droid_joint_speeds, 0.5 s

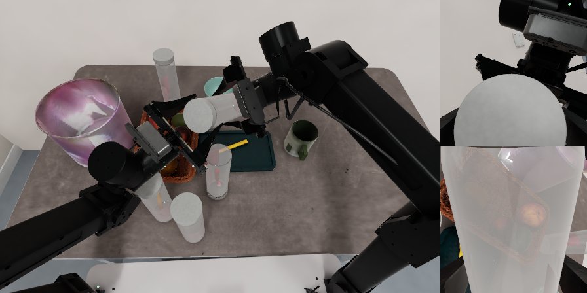R joints 29 102 110 -60 -30 -86, 362 -23 296, 22 69 -69, 75 33 57, 62. L joints -37 76 39 54 15 14, 309 16 343, 59 -77 26, -71 -64 -29, 74. Camera 12 8 700, 53 -4 -85, -5 -100 2

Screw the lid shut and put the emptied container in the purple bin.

[0.00, 0.00, 0.00, 0.00, 0.00, 0.00, 0.77, -0.01, -0.08, -0.02, -0.05, -0.01, 0.03, 0.62]
